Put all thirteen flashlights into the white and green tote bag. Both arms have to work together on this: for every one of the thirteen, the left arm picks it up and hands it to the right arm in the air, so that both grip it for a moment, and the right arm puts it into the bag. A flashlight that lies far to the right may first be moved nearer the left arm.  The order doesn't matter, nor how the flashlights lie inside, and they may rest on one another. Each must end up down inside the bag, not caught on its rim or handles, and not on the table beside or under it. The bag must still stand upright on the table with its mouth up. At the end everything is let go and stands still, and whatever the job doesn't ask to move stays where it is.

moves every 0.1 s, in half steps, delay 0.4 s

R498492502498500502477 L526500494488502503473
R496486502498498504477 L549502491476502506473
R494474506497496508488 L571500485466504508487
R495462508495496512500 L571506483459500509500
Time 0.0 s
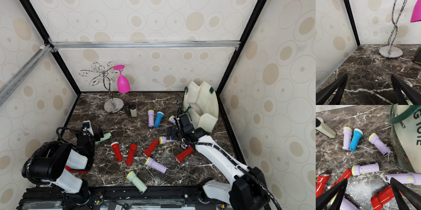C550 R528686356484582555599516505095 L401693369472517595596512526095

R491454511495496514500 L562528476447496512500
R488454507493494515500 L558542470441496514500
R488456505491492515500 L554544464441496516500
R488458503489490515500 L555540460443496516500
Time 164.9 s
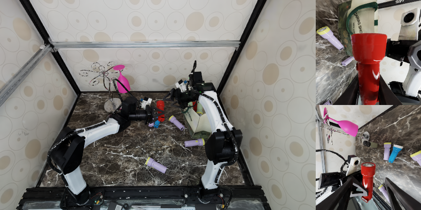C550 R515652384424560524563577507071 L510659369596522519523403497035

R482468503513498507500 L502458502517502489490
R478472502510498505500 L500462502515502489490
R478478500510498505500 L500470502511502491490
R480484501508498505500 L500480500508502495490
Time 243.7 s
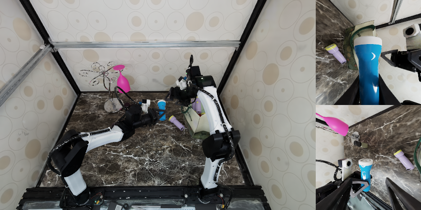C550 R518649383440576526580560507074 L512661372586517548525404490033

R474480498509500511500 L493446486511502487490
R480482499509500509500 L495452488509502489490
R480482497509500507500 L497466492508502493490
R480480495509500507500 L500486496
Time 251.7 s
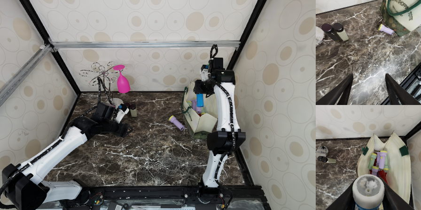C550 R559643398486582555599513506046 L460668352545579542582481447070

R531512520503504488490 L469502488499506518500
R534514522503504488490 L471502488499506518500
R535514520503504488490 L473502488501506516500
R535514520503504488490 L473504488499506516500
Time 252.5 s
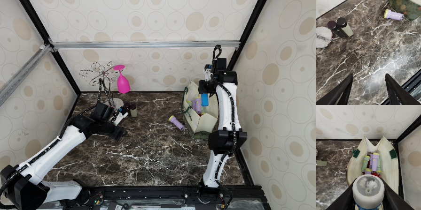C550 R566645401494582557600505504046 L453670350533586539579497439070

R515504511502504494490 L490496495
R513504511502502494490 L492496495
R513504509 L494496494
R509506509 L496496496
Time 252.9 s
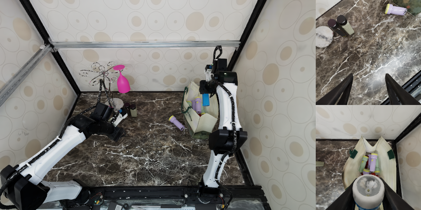C550 R568646402496582558600503503046 L452671350531587538578500437070

R507506508 L496496498
R502508506 L498496498
R500508504
R500508504
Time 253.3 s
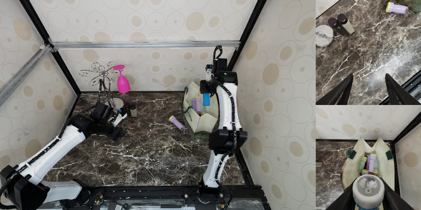C550 R569645402498581558600501503046 L451671349529588538578501438070

R500508502
R500504502
hold
hold
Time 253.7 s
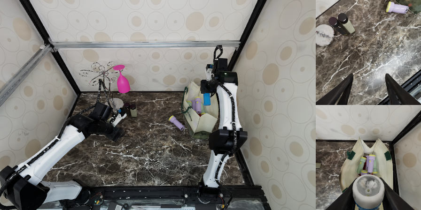C550 R569645403499581559600500503046 L450671349529588538578501438070

R500496498
R500496498
hold
hold
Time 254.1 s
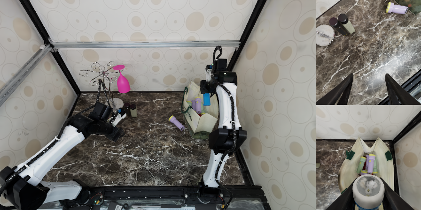C550 R569646403499581558600500502046 L450670349529588538578501438070

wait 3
R504524494494502496490
R507550487487502491490
R511574483481500487490
R513576479481500483490
R515560481487500481490
R515554483489500481490
R513552483489500481490
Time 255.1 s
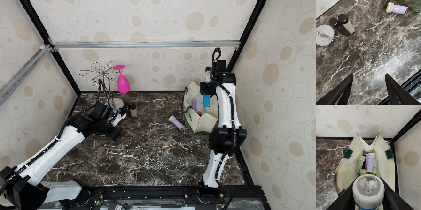C550 R570652402500584553600499502046 L450670349529588538578501438070

R509552483489498481490
R507558485487498481490
R505566486485498481490
R505572488483498479490
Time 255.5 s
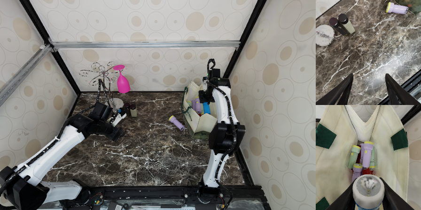C550 R574667400507591541600491502046 L450670349529588538578501438070

R505584490479498479490
R505592490475498480490
R505600488473500482490
R505586486475500484490
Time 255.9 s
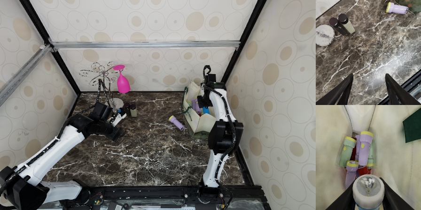C550 R575677397514593534599483503046 L450670349529588538578501438070

R503572484479500485490
R501546486485500489490
R499528486489500491490
R499520486492498495490
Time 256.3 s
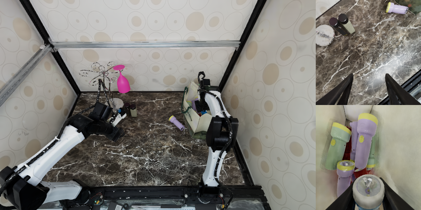C550 R576689397522595524597476506046 L450670349529588538578501438070

R497518486492498495490
R497518486492498497514
R497518484492500497511
R497518486492500497508
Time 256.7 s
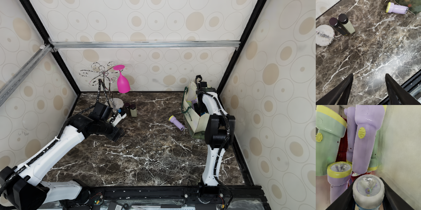C550 R577694397526595520596473507046 L450670349529588538578501438070

R497514488494500498500
R493512490
R493510492
R492508495
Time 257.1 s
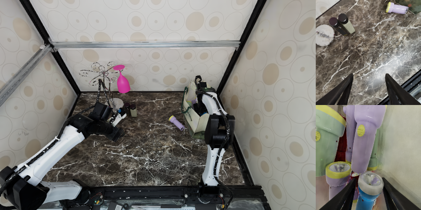C550 R577694396527594519595471508057 L450671349529588538578501438070

R492508495
R487474491501502510500
R485440489507504516500
R477396484514508525500
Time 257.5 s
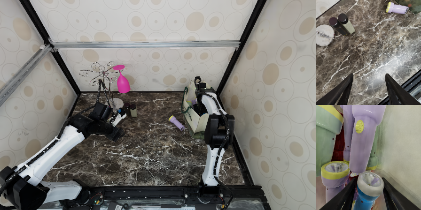C550 R578695396529594519595469508057 L450671349529588538578501438070

R471354480522510533500
R466322474529514536500
R479348481528512524500
R478350473526514524500
R473360464522514527500
R463346458522516531500
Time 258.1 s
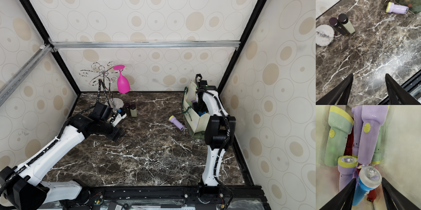C550 R573687394519596518598479506057 L450671349529588538578501438070

R473374464520512523500
R488408469515510515500
R498448474509506509500
R501464486508506505500
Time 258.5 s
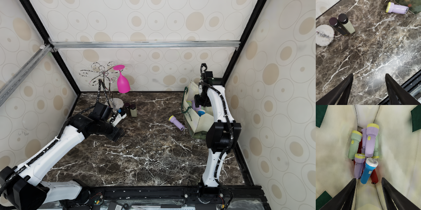C550 R568669392509596527600491500057 L450671349529588538578501438070

R504462494512504503500
R506460496512504501500
R506462496512504501500
R504466498512502501500
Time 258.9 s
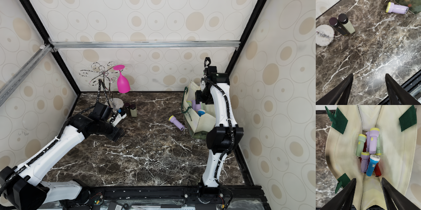C550 R565660388503596529600498496057 L450671349529588538578501438070

R504476500508502499500
R504488504
R504500506
R504510504
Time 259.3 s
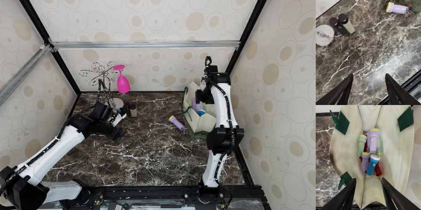C550 R565657388502595532600499495057 L450671349529588538578501438070

R504512502
R504512502
R502510502
R502510502
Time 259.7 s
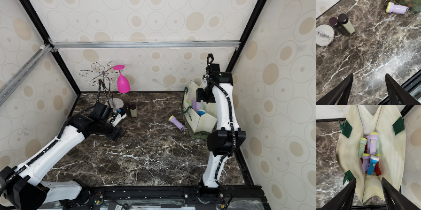C550 R565653388502593535600500495057 L450671349529588538578501438070

R500510502
R500510502
R500510502
R500510502
R500510502
R500506502
R500504502
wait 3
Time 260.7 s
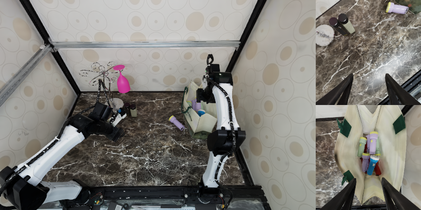C550 R565655387502594534600500494057 L450671349529588538578501438070

R476492508512492499500
R453486513524484496500
R431474517536478494500
R415444520550472493500
R416424528557472490500
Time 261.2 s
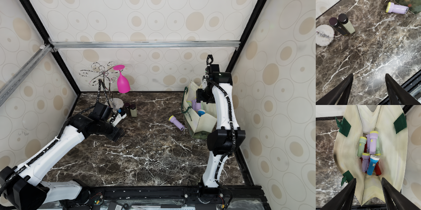C550 R565656388502594534600500494057 L450671349529588538578501438070

R422424533559474490500
R424440535555476486500
R424454533549476483500
R428468531541476477500
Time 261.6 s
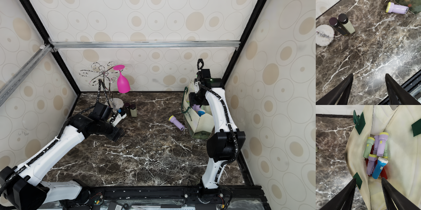C550 R555659388499591541600498505057 L450671349529588538578501438070

R432476529532478474500
R443494522520480471500
R453512517508482467500
R467542512490486467500
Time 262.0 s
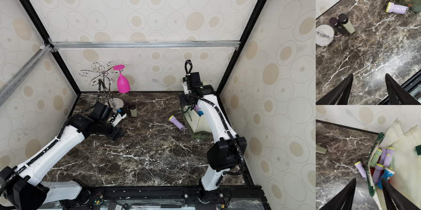C550 R541657391497582557598490519057 L450671349529588538578501438070

R475564510478488465500
R482564503472488466500
R485558493468488466500
R487556487466486468500
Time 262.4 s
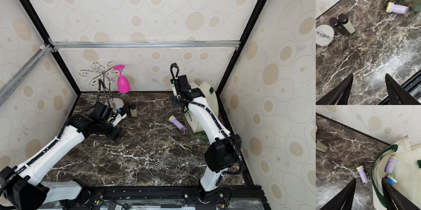C550 R531660393500579562592476530057 L450671349529588538578501438070

R487560483464486468500
R495540480472490476500
R497536480472490478500
R497528482475490480500
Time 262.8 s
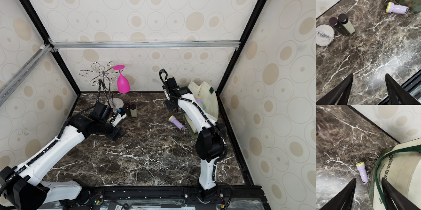C550 R527673395510587548586468540057 L450671349529588538578501438070

R495526486477490480500
R497522484481492483500
R497520480481492485500
R499512484485492487500
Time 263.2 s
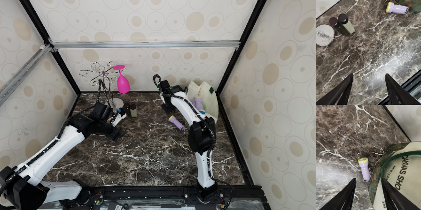C550 R525682394517592535580467549057 L450671349529588538578501438070

R497510488487492489500
R497512488485492489500
R495512488485492489500
R495510488487492489500
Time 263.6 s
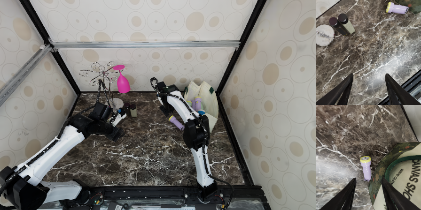C550 R524687394521594526577467555057 L450671349529588538578501438070

R495510484487492489500
R497506484487494489500
R499500488491494491500
R501496488493496492500
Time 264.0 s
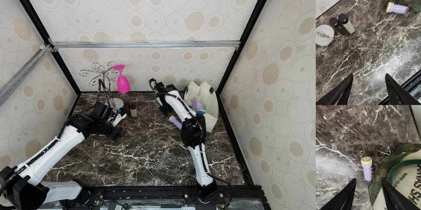C550 R523690394524595522575468558057 L450671349529588538578501438070

R503494486495496492500
R503492488496496494500
R501492490496496494500
R501492492498496496500
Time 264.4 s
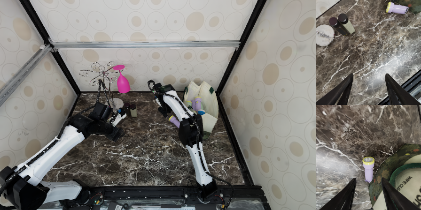C550 R523692394525595519574469560057 L450671349529588538578501438070

R500496494
R502500496
R502502496
R504502496
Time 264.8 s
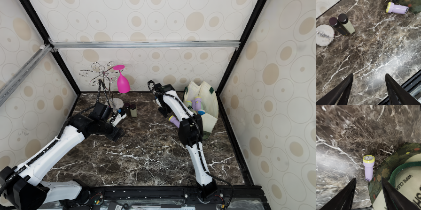C550 R523692393526595517572469561057 L450671349529588538578501438070

R502502498
hold
R500494502
R498494502
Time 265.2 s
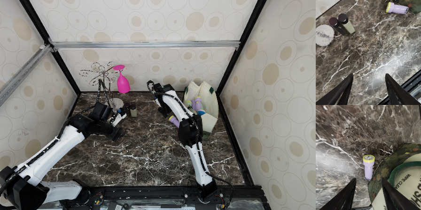C550 R523692393527595517571468562057 L450671349529588538578501438070

R498494502
R500494502
R498494502
R498494502
R498494502
R498494502
R498494502
R500494502
R500494500
R500494500
R500494500
R500496500
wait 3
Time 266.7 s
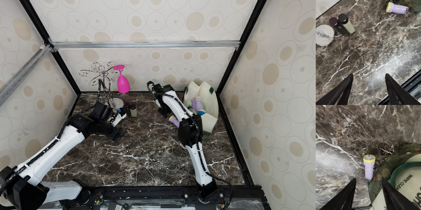C550 R523692392528595517571468562057 L450671349529588538578501438070

hold
R508524505
R515548511
R521572515500502500500
R524582524
R526580532
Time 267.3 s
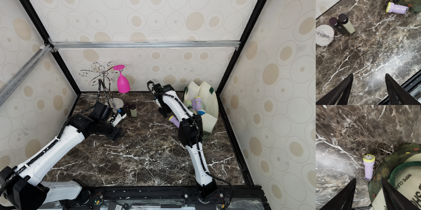C550 R523692392527595517571468562057 L450671349529588538578501438070

R523576537506502502500
R516564535506502502500
R512562529
R509554517
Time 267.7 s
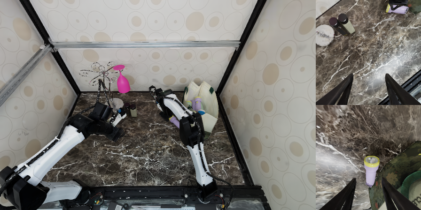C550 R526703392529595514571469563057 L450671349529588538578501438070

R507548508
R506542504
R506540500494500496500
R508540497494500496500
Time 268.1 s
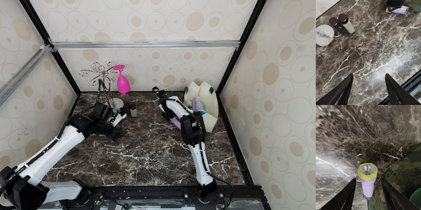C550 R529708396527595518572467561057 L450671349529588538578501438070

R508540495492500497500
R508536495492500497500
R506528498494502496500
R504514500498502498473
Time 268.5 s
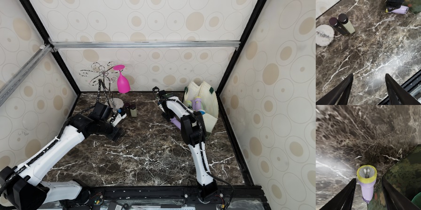C550 R529709397527594520572467561057 L450671349529588538578501438070

R500500502500500500473
R500494502502500502486
R500494502502500502486
R500494502502500500486
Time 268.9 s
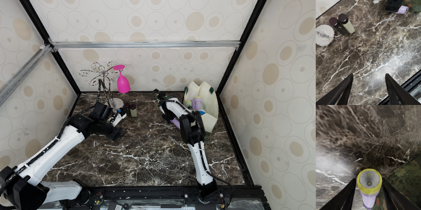C550 R530714396528595516572468562051 L450671349529588538578501438070

R492468495
R485440489
R473402484
R465370480
R470392478
R484432475
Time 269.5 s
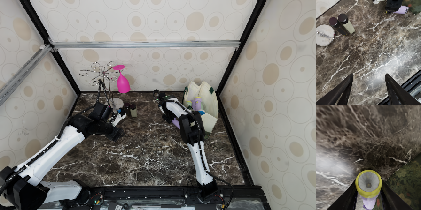C550 R530714396528595516572468562044 L450671349529588538578501438070

R502470472494502498490
R504476478
R503474486
R501474490
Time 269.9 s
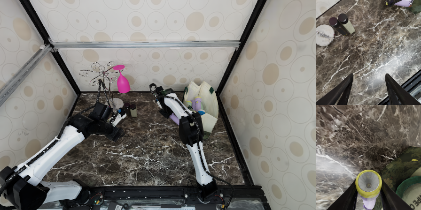C550 R525701397527594519572467562044 L450671349529588538578501438070

R499476492
R498476496
R496478500
R496484502
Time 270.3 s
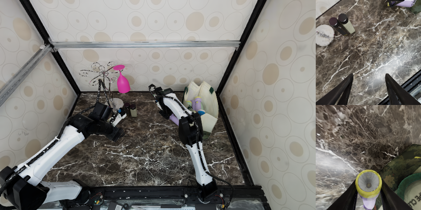C550 R525701394528595516571468563044 L450671349529588538578501438070

R498494502
hold
R496502502
R496502502
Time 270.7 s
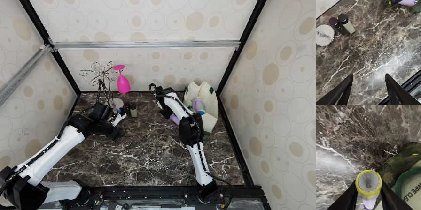C550 R525698393528595516572468562044 L450671349529588538578501438070

R498502502
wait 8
R483502483
R467502462
R454502441
R445496430
R445492432
R451494433
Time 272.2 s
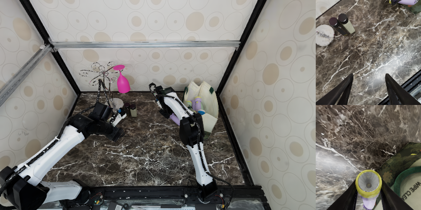C550 R524698393527595517572468561044 L450671349529588538578501438070

R455498433500508498490
R457500431500508498490
R457500429498506496490
R463500422498506496490
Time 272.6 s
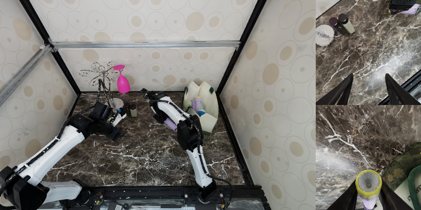C550 R515697383527595517570469564044 L450671349529588538578501438070

R463502424498506496490
R467508422496508496490
R476532438496508496490
R488556449496508494490
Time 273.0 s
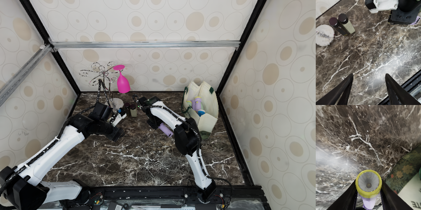C550 R505697373526595518571468563044 L450671349529588538578501438070

R500574470498506494490
R501582488
R502574500
R502568502
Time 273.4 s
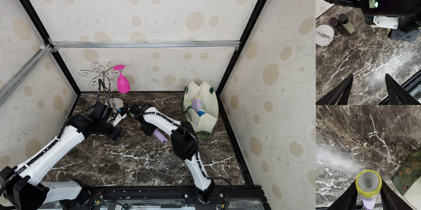C550 R498699363526595518571468563044 L450671349529588538578501438070

R504550502
R506540498
R510534495496502494522
R513532491493502492522
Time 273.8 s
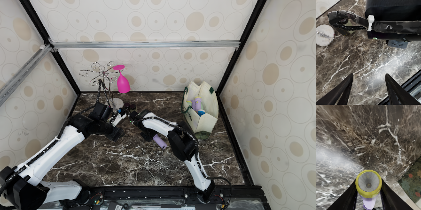C550 R497708361527595517572468562044 L450671349529588538578501438070

R515532489493502490516
R513532487493502490500
R513530489493502490500
R512526493495502492500
